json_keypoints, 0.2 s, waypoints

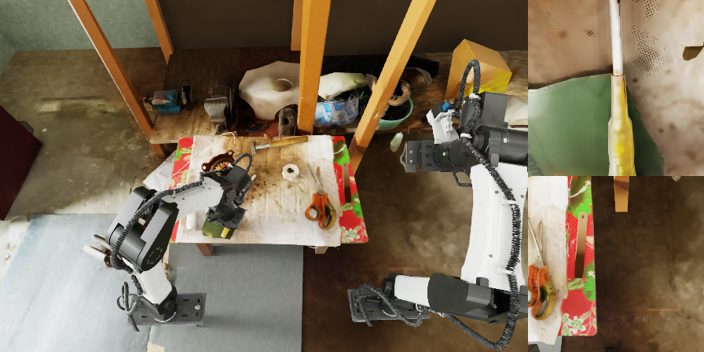R 277 -355 322, 50 0 -87, -2 -100 -1, 94. L 248 145 16, 0 1 -100, -43 -90 -1, 15. Camera -114 24 916, 51 0 -86, -2 -100 -2
{"right": {"points": [217.1, -355.1, 426.1, 278.0, -298.5, 322.5, 275.7, -412.5, 321.6]}, "left": {"points": [248.5, 143.9, 136.3, 240.6, 128.9, 16.2, 255.6, 160.6, 16.4]}}

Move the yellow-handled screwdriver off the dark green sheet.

{"right": {"points": [217.0, -355.1, 426.1, 278.0, -298.5, 322.5, 275.7, -412.5, 321.7]}, "left": {"points": [248.0, 144.2, 156.7, 241.5, 131.6, 36.6, 254.1, 158.3, 36.8]}}
